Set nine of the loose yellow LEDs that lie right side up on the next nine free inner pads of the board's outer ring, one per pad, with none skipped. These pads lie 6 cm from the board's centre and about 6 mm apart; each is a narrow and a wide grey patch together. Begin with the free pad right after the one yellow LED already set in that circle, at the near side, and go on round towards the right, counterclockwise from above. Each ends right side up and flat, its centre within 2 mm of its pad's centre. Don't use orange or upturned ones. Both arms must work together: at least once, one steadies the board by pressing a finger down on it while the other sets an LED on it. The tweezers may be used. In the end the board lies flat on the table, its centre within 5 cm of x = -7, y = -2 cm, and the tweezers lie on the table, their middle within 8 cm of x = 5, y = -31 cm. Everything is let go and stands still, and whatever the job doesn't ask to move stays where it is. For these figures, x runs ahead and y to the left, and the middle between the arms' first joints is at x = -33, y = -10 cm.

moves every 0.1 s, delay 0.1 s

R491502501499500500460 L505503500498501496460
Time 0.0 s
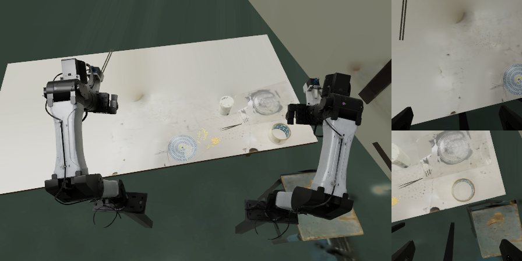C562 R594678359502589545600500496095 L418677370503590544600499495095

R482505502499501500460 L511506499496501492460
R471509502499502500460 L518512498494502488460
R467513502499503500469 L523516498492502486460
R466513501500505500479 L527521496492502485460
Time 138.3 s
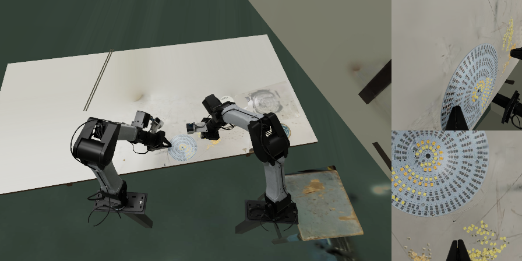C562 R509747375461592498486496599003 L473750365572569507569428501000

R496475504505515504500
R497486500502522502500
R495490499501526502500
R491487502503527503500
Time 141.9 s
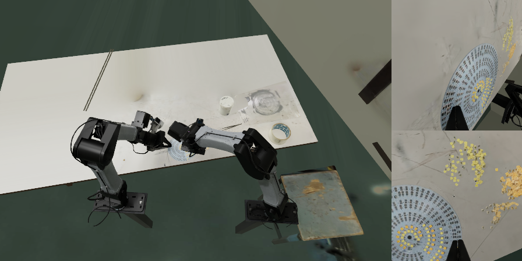C562 R502747360508594532597499476003 L473750365572569507569428501000

R498508504504500499500
R499506503504500499500
R499503503504500499500
R499501504504500499500
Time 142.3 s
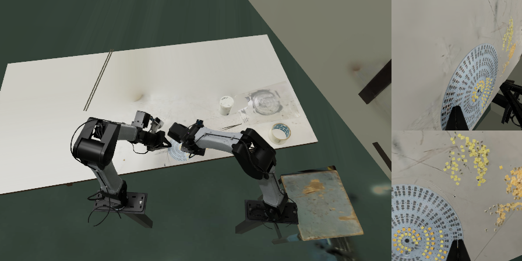C562 R502749360508594532597500476003 L473750365572569507569428501000

R499500504504500499500
R499500504503500498500
R499500504503500498500
R499500503503500498500
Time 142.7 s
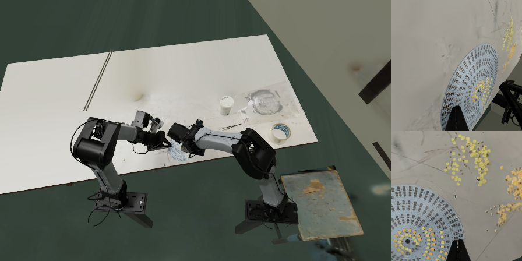C562 R502749360509594533597499476003 L473750365572569507569428501000

R499498503
R498497503
R498497503
R498498502
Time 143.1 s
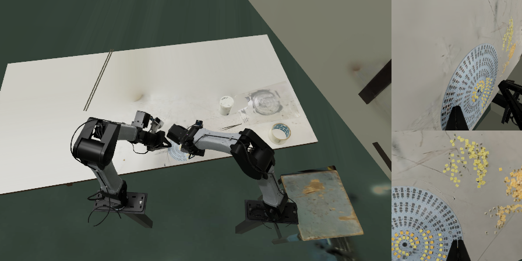C562 R502750361510593535597498476003 L473750365572569507569428501000

R498498502
R498498502
R498498501
hold
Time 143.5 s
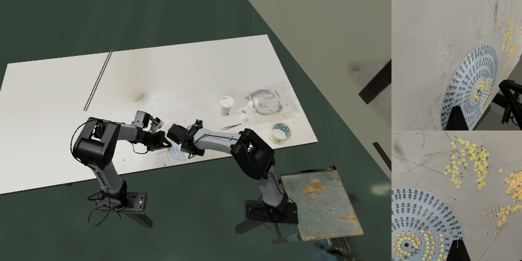C562 R502749361510593535597499476003 L473750365572569507569428501000

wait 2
R499502499
R499504499
R499505498
R499506498
R499506498
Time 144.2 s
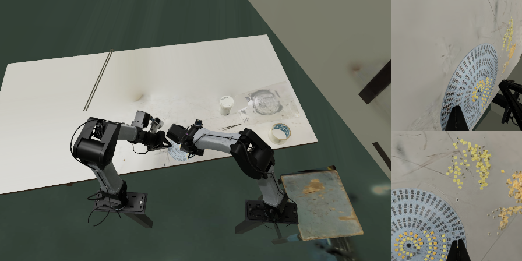C562 R501749361509593536597499476003 L473750365572569507569428501000

R500507497
R501506497
R501506497
R502506497
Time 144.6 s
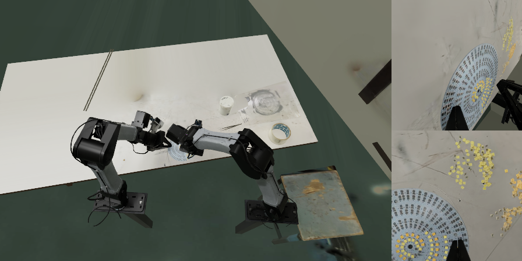C562 R501750362509593536597500476003 L473750365572569507569428501000

R502506497
R503505496
R503505496
R503505496
R503505496
R503505496
R503505496
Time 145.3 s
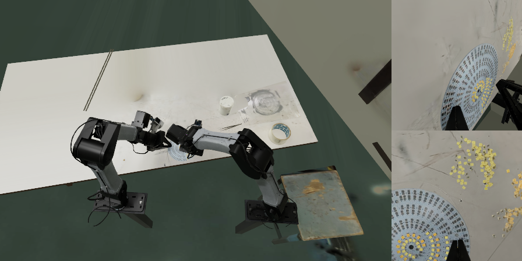C562 R501750361509593536597500476003 L473750365572569507569428501000

R503504497
R501502499
hold
hold
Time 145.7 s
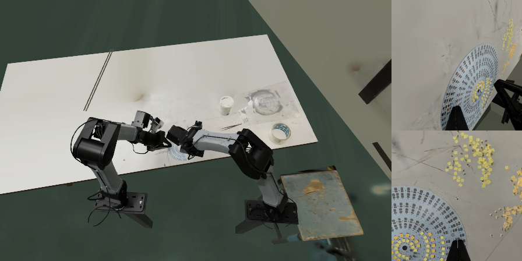C562 R501751361510593535597499476003 L473750365572569507569428501000

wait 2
R500499500500500500522
R499498500501500500522
R497486502503500503514
R494473504505500506500
R492464505506500508500 L500500500
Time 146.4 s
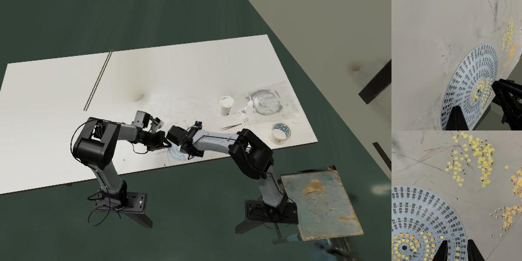C562 R501751361510593536597499476024 L473750365572569507569428501000

R491456507507500510500 L500499500
R496461498505494508500 L500498501
R501470489503487504500 L500497501501500500500
R507481477500482500500 L501496502
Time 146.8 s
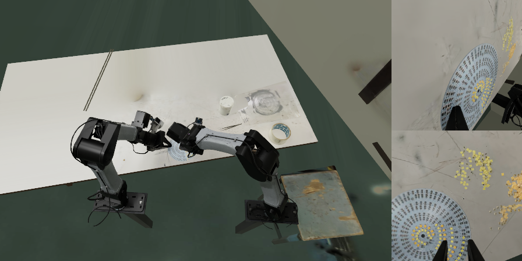C562 R501743361503592540598506479024 L473750365572569507569428501000

R508487470499478498500 L501494502502500500500
R508490468498477498500 L501491504504500499500
R507491468499477499500 L501488505505500499500
R505492472499477500500 L502482507507500498500
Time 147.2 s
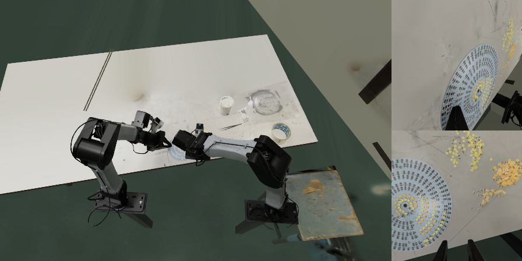C562 R506743350502593537600499499024 L473750365572570507570428501000

R503494476499477500500 L503476509509500497500
R498493486499483502500 L505468509511501495500
R495492494500489503500 L509461509512502492500
R493491499501493504500 L505457504507503491500
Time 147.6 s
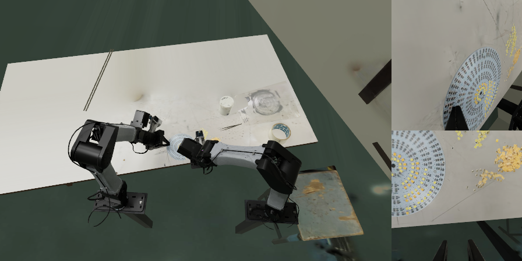C562 R509743344499594535599496515024 L470749367567573514574433499000

R494491500501495504500 L501457499502504491500
R495491499501497504500 L499460495498504491500
R496490499501497504500 L501462498499504490500
R496491500501498504500 L503464498499505489500
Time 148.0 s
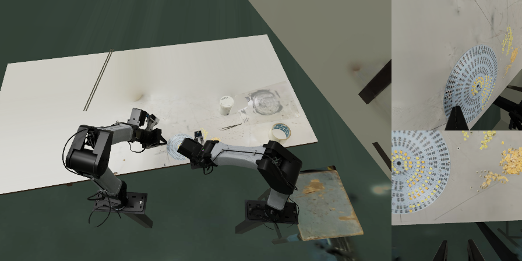C562 R508742344496594535598497518024 L466745366564575512576435501000

R497495500 L505466497500505489500
L506465499500504488500
L507465499501504488500
L508464501501504487500
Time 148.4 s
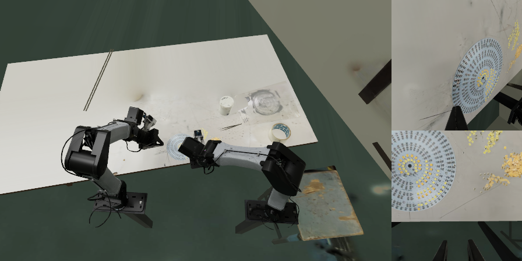C562 R507741344493593536598500520024 L463745364563578508578437504000

L508463502502504487500
L510464503502503486500
L512465503503503486500
L515466504504503486500
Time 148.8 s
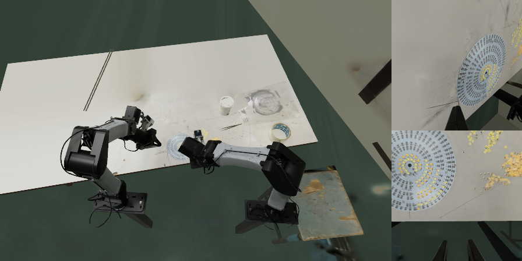C562 R507741344493593536598500520024 L461744363562579505578438506000

L516465506505503485500
L517465508506503485500
L517465509506503485500
L516469508506502486500
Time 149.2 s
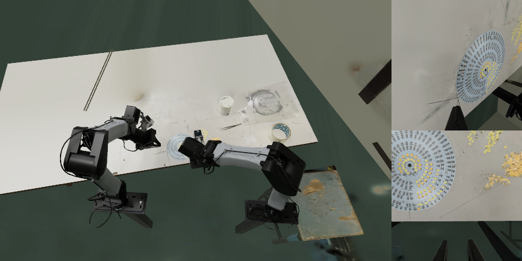C562 R507741344493593536598500520024 L462741364563577506577437504000

L513478503503502488500
L511487497500502490500
L509492497499502492500
L507495498499501494500
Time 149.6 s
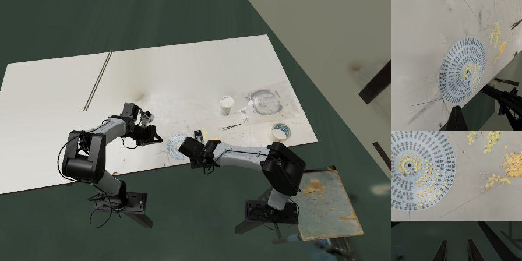C562 R507741344493593536598500520024 L464737365569572507572431501000

L504497499499501496500
L502499500
hold
hold
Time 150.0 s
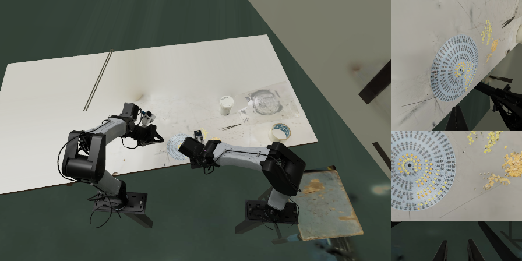C562 R507741344493593536598500520024 L465735364572569506569428501000

L499502501
L499502501
L499502501
L500502501
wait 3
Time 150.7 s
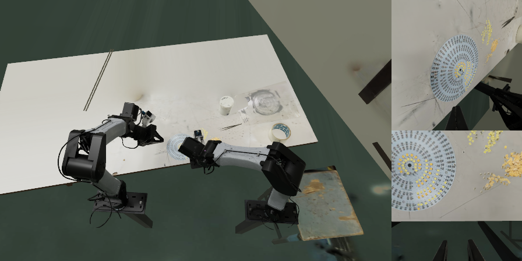C562 R507741344493593536598500520024 L465736364572569506569428501000

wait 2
R496498505500508499500 L503508501
R492496510500517499500 L507515501
R485494518500524499500 L511524502
R483493523501527500500 L513531500
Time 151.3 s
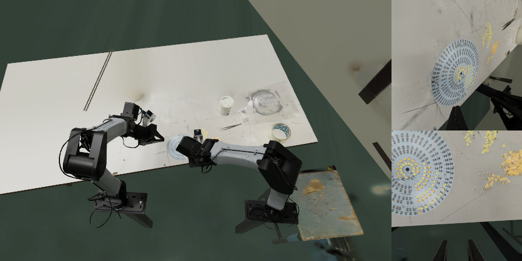C562 R504741346497594535600500509024 L466738366572569507569428500000

R485494524501529499500 L513533499
R488497523500530498500 L511530500
R492500520500530497500 L507521501
R497503517500531497500 L504514501
